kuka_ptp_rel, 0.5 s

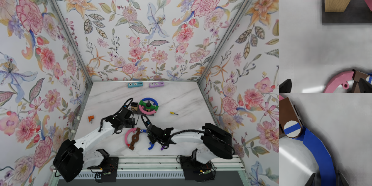R joints 64 91 41 -13 14 25, 182 -24 17, 40 28 -87, 59 -81 1, 29. L joints -37 70 44 -36 -10 -27, 250 157 99, 48 -13 -87, -14 -99 7, 92. Camera -128 70 892, 63 -1 -77, -1 -100 0

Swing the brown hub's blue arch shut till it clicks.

R: PTP_REL {A1 5.20, A2 2.63, A3 3.64, A4 -4.82, A5 5.81, A6 14.34}
R: GRIP(29.4)
L: PTP_REL {A1 0.14, A2 -0.08, A3 0.04, A4 -0.13, A5 0.22, A6 -0.15}
